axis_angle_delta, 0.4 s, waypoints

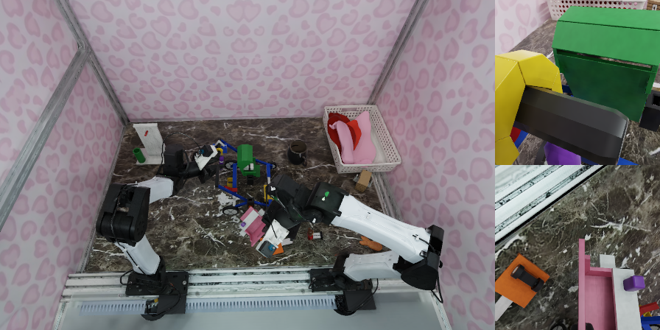R 102 -50 223, -1 50 -87, 52 74 42, 4. L 394 105 145, 45 -84 -31, -89 -45 -9, 30. Camera -178 11 986, 55 -1 -83, -2 -100 0

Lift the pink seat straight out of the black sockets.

right position: 0.0 0.0 0.0; gripper: 0.0
left position: -1.1 2.2 1.0; rotation: 0.43 -0.73 0.54 0.3; gripper: 3.1
